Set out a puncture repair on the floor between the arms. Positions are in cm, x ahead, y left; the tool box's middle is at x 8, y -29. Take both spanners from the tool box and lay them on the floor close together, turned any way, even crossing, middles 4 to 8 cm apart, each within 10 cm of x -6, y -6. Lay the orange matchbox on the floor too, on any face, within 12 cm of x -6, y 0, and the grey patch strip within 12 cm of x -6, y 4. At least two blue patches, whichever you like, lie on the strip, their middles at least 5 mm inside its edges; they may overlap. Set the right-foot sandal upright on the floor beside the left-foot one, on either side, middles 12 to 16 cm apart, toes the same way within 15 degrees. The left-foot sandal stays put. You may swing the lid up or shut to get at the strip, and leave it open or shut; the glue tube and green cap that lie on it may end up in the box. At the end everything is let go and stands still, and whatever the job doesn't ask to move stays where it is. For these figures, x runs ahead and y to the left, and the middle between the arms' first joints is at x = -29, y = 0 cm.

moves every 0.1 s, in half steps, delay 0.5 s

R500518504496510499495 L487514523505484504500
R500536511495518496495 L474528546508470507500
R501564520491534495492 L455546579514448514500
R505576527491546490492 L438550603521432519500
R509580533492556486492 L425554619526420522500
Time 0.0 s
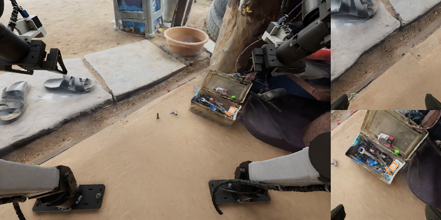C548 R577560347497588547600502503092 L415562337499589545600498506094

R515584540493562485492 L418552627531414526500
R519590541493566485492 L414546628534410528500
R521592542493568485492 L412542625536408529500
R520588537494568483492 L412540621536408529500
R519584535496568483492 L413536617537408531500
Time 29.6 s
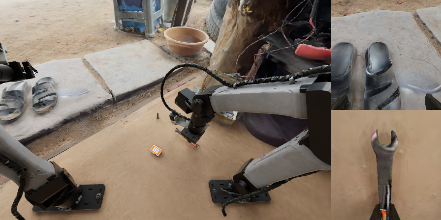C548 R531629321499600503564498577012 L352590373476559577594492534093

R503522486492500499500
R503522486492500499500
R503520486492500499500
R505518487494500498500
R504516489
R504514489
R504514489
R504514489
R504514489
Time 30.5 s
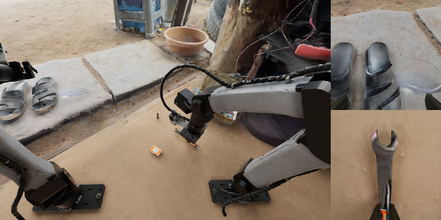C548 R530630321499600502564499577012 L352590373476559577594492534093

R506514489
R506514489
R506512489
R503510493
R503510493
R503510493
R503510493
R503510493
R503510493
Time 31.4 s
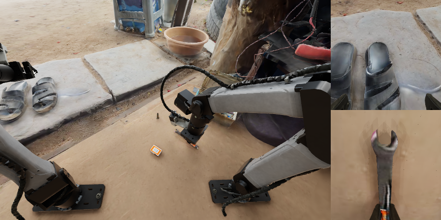C548 R531631321499600502564499577012 L352590373476559577594492534093

R503508493
R501504496
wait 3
R501492498499500502519
R501484498499500502519
R500460500500498500512
R499434502
R505412515
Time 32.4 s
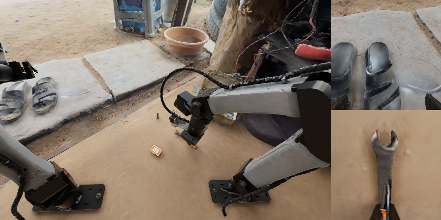C548 R531632320500600501564500577012 L352590373476559577594492534093

R512406524
R545420551502494501500
R573436574500490500500
R589444593500486500500
R587450599500478500500
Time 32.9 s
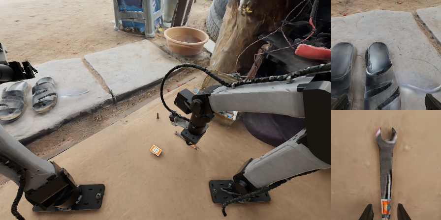C548 R530624321498600501564500577030 L352590373476559577594492534093

R582454599500472500500
R580454599500470500500
R577460595501472503500
R573468589501472503500
R564490573497478501500
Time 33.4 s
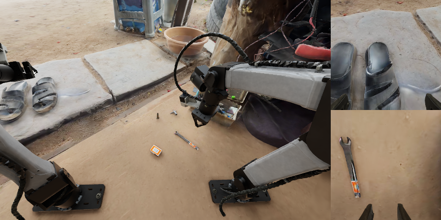C548 R543614338497600504566499575030 L352590373476559577594492534093

R553506563497482501500
R540520547495486502500
R534524541497488503500
R520512527499492502500
R510500519504494501500
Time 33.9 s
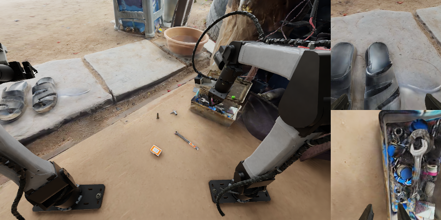C548 R559608359496600506558497581030 L352590373476559577594492534093

R501490513506496502500
R502488511506496502500
R501488509
R501488509
R502488507
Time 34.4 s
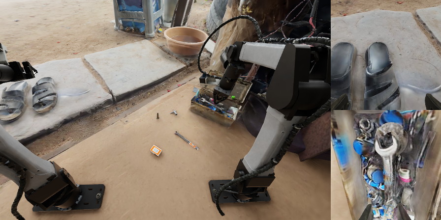C548 R565614365496600502554501584030 L352590373476559577594492534093

R502488507
R502488507
R502488507
R502488507
R502488507
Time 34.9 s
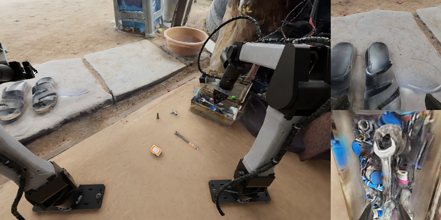C548 R565614366495600503553500585030 L352590373476559577594492534093

R502490505
R501492503
R503496499
R501496498
hold
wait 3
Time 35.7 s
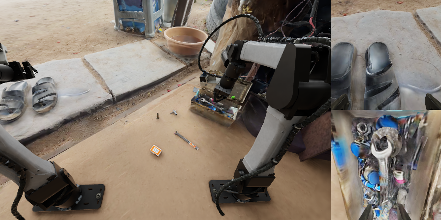C548 R565613367495600504553499585030 L352590373476559577594492534093

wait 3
R501516498
R500536500500496500500
R501544498
R500550496
R501546498
R499546502
R500546500
R501550498
R499544497
R500536496
R500530496
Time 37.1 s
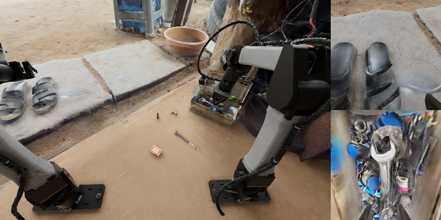C548 R565617367495600505552498586030 L352590373476559577594492534093

R500528494
R499528491494500500495
R499528491494500500495
R499528491494500500491
R499528491494500500491
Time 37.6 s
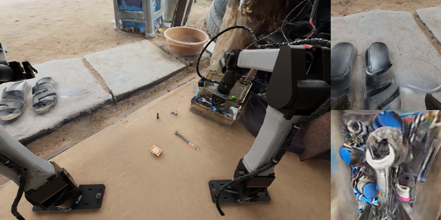C548 R565620368495600507552497586030 L352590373476559577594492534093

R499528491494500500491
R499528491494500500492
R499526491494500500493
R500516494496500500494
R502516494496500499495
